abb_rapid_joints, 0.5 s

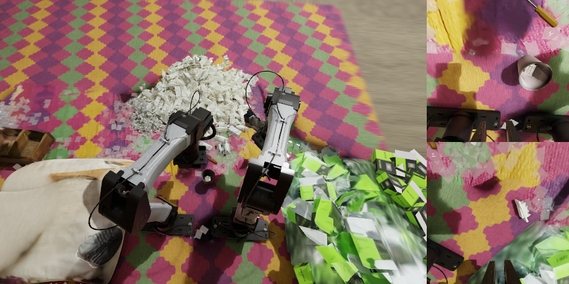R joints -15 86 80 -85 0 -55, 240 -197 173, -1 0 -100, 65 -76 -1, 11. L joints -26 72 62 -82 1 -31, 163 52 143, -4 0 -100, 10 -100 0, 20. Camera -179 -30 907, 51 1 -86, 7 -100 2
T_ROB_R: MoveAbsJ [-14.6,86.2,80.4,-85.1,0.4,-54.9], vmax, fine, tool0;
T_ROB_R: g_MoveTo 10.9;
T_ROB_L: MoveAbsJ [-25.7,72.2,62.5,-82.4,0.9,-31.1], vmax, fine, tool0;
T_ROB_L: g_MoveTo 20.4;

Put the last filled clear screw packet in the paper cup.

T_ROB_R: g_MoveTo 10.8;
T_ROB_L: MoveAbsJ [-17.4,71.9,70.9,-89.8,0.3,-19.4], vmax, fine, tool0;
T_ROB_L: g_MoveTo 19.6;
